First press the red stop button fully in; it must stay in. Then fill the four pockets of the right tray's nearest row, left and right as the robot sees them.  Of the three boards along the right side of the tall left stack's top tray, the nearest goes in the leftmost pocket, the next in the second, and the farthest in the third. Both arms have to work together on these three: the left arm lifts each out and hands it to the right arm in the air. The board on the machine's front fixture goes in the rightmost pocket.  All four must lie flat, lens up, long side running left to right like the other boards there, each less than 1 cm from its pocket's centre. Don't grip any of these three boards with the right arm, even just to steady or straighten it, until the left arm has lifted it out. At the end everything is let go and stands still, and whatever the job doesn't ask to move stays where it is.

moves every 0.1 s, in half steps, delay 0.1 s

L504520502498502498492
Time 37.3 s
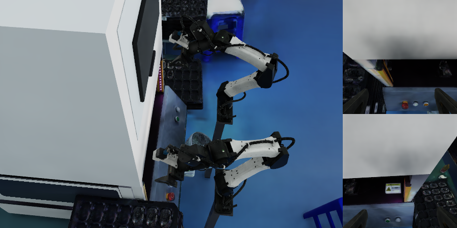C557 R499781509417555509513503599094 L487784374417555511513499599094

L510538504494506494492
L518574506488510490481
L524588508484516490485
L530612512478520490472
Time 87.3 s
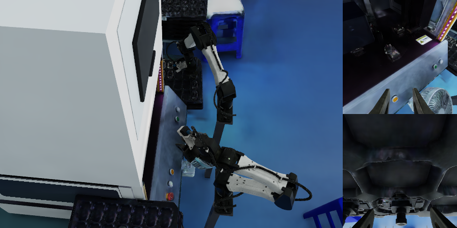C557 R533905584523597500504499600076 L508809413436548560568499573032

R502500494
R502500494
R502482494
R502462494
R500438486498500502500
R498416482500500506500
R494390456502500516500
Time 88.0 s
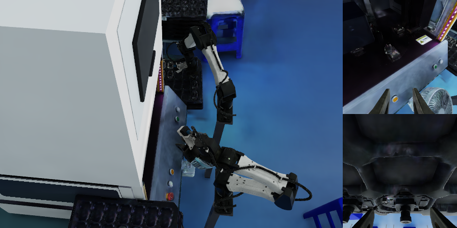C557 R535903581524597497504502600076 L508809413436548560568499573032

R486376438504498524500
R481368412504496536493
R471368404506496542493
R465370400506496548494
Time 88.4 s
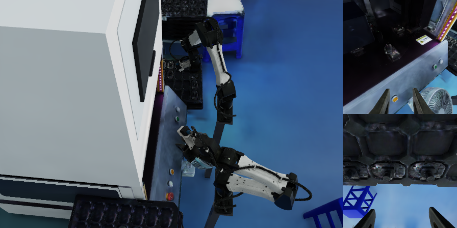C557 R537884566515599494504505600069 L508809413436548560568499573032

R457372400508496552500
R449382390508494552495
R447390376504492552500
R443400362500492552494
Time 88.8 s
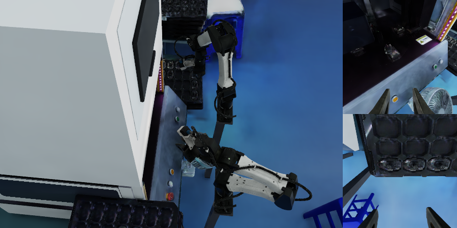C557 R535867551496600498502502600064 L508809413436548560568499573032

R445410350496494550500
R445418338492496548495
R447426332490498548500
R443432332486502546494
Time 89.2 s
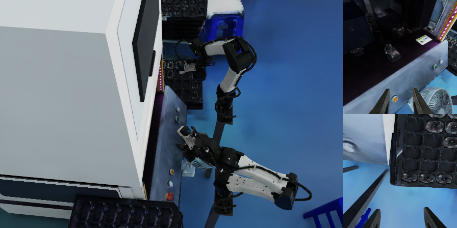C557 R528853530474596501495498600058 L508809413436548560568499573032

R441438332484504546500
R431446338482506544495
R425454344482510544500
R413462359482514542495
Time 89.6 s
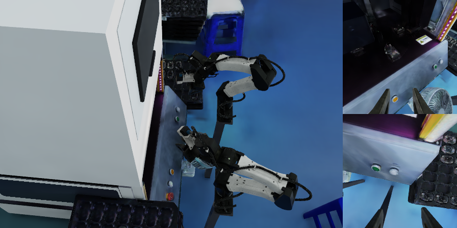C557 R519842503454589495485498599051 L508809413436548560568499573032

R397464381486522546500
R373456397490528554494
R357452399490530560500
R347442397488530564495
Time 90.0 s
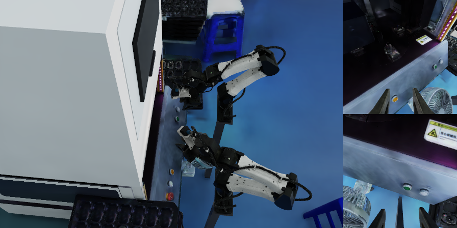C557 R508842476445582488478500598043 L508809413436548560568499573032

R341428393484526572500
R329410385480522578495
R319388375476518586500
R313390377476516576495
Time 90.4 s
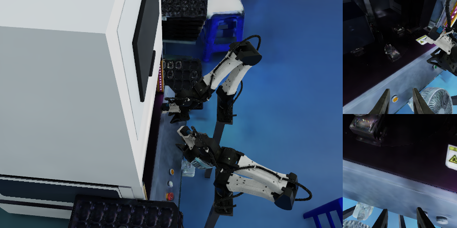C557 R494846462435576492481494598038 L508809413436548560568499573032

R317398383476514562500
R333408401476514550495
R355420413478510540500
R394432435482508534500
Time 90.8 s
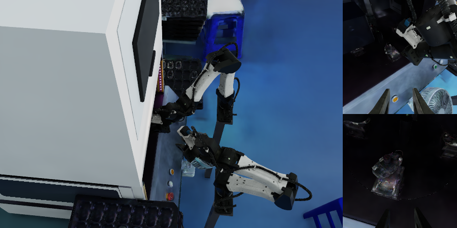C557 R469842446423563491484494599032 L508809413436548560568499573032

R422442448484506528500
R450444466484506524500
R466444474486506524500
R474444480486506524500
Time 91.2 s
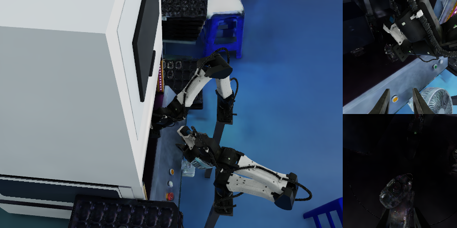C557 R460841441421561491485495599032 L508809413436548560568499573032

R476446480486506522500
R476446480486506522500
R476446480486504522500
R478448480486504522500
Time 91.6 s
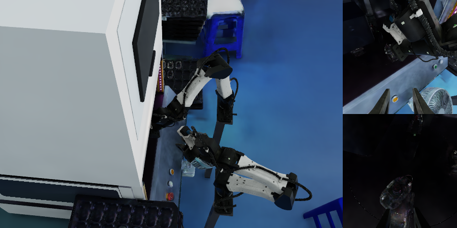C557 R459841441420560491486496599032 L508809413436548560568499573032

R482456484488502518500
R486464490490502514500
R490472494494502510500
R494480496496500506500
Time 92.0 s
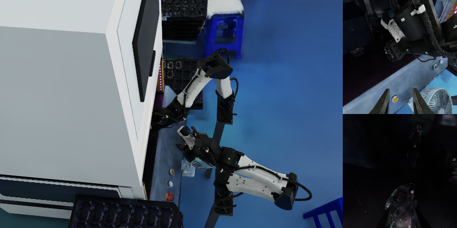C557 R457836439416554490488499599032 L508809413436548560568499573032

R498486498
R500490498
R502494500
R502494500
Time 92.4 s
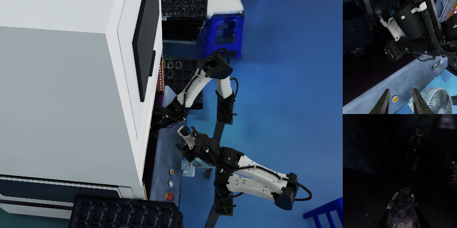C557 R457835439415553490488500599032 L508809413436548560568499573032

R502494500
R502496500
hold
hold
R502504500
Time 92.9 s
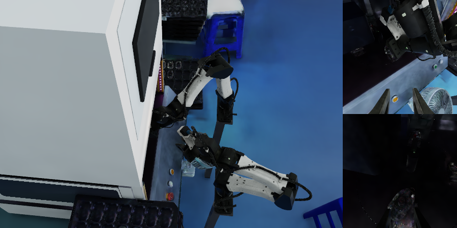C557 R457834439415552490488500599032 L508809413436548560568499573032

R502504500
R502504500
R502504500
R502504500
R502504500
R502504500
R490516500500502496500
R478530498502504494500
R468540498502504492500
R466558500504506488500
R476574504504506486500
R480572510504506484500
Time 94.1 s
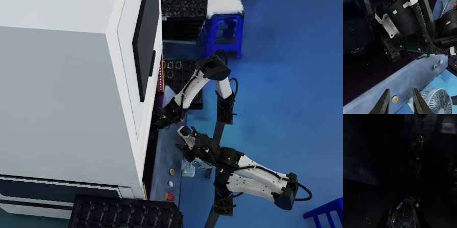C557 R452834436414551489488501599032 L508809413436548560568499573032

R488560512504506486500
R492546512504506490500
R496542512504504490500
R498544512504504490500
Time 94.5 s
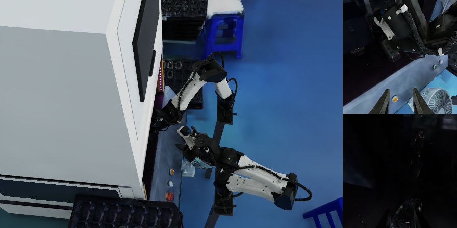C557 R451837436415552491490501599032 L508809413436548560568499573032

R498544512504504490500
R498544512504504490500
R500540512504504490500
R502524508502502494500
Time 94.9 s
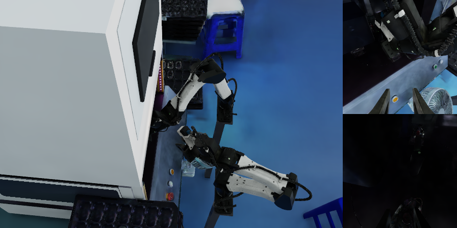C557 R450841437417555492491500600032 L508809413436548560568499573032

R500508504
hold
hold
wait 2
R500500498500500500477
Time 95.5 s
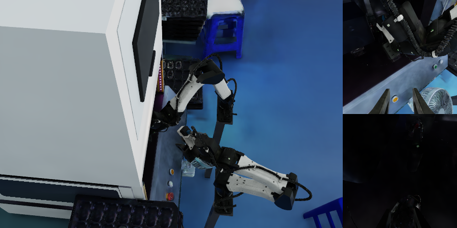C557 R450842438417556493491500600032 L508809413436548560568499573032

R500500498500500500477
R500500498500500500490
hold
hold
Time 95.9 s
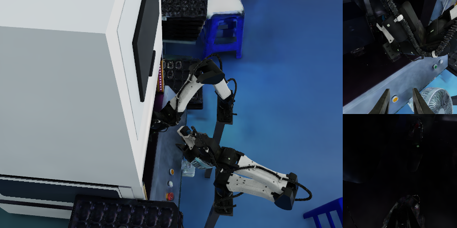C557 R450842438417556493492500600013 L508809413436548560568499573032

hold
R502482500500500500504
R504466502
R526460516
R550456530500502502500
R588452555498504504500
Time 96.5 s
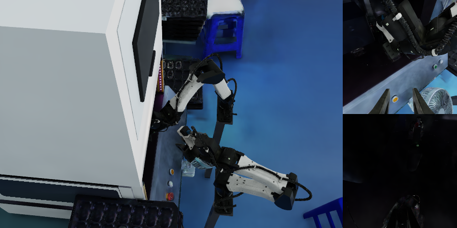C557 R452841439418557494492499600013 L508809413436548560568499573032

R616456573498506504500
R625466595498508504500
R623470609500510506500
R609480627500512506500
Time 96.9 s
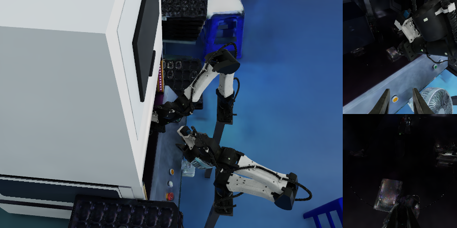C557 R469837449419558494493500600013 L508809413436548560568499573032

R597490641500512504500
R591500645502510502500
R591508639
R593516631504496498500
